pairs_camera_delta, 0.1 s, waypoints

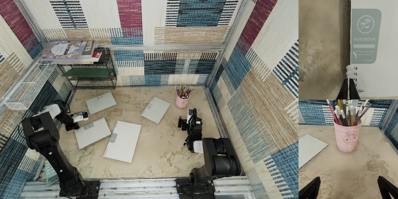R 253 118 937, 4 -51 86, 100 -2 -6, 95. L -487 193 973, 19 58 80, 50 64 -58, 5. Camera 905, 0 -63 -78

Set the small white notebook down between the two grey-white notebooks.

L: position x=+0 y=-14 z=-14 rotation rx=+1.8 ry=-0.4 rz=-0.2 grip=-5
